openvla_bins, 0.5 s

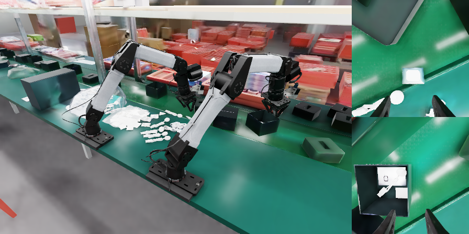R 437 -19 858, 24 73 64, 33 56 -76, 42. L 63 -51 1022, 20 80 57, 51 41 -75, 58. Camera 545, -1 -86 -52

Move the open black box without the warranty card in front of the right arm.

129 127 130 128 128 128 116 128 130 126 127 129 130 159
